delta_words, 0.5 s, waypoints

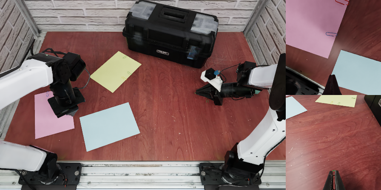R 238 660 430, -79 54 28, 34 1 94, 7. L -257 620 313, -10 99 -6, 80 12 58, 0. Camera 707, 0 85 53, 100 0 0

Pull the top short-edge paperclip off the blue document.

R right 73 down 17 near 24 tipnear 1 cw 10 tipright 2 close 7 L left 16 down 4 away 11 tipaway 2 cw 18 tipright 7
